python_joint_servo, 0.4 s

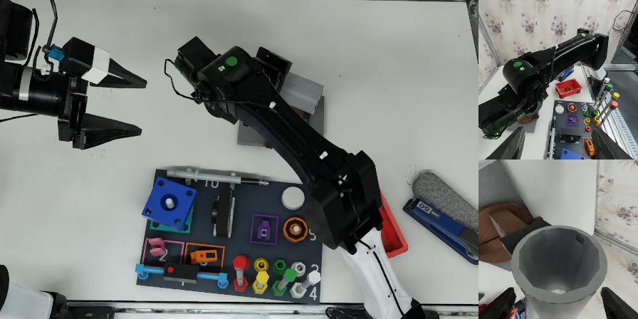R joints 42 134 129 -84 47 -19, 422 -98 167, 49 -54 -68, 65 -29 70, 83. L joints -5 94 108 -89 73 71, 269 114 390, -2 -96 -28, -100 1 3, 64. Camera -23 -23 990, 34 0 -94, 1 -100 1
right.servo_j([0.727, 2.346, 2.255, -1.469, 0.821, -0.331])
right.gripper.move(0.083)
left.servo_j([-0.095, 1.640, 1.893, -1.558, 1.275, 1.242])
left.gripper.move(0.064)

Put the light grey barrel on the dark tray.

right.servo_j([0.711, 2.316, 2.164, -1.358, 0.818, -0.375])
right.gripper.move(0.084)
left.gripper.move(0.065)
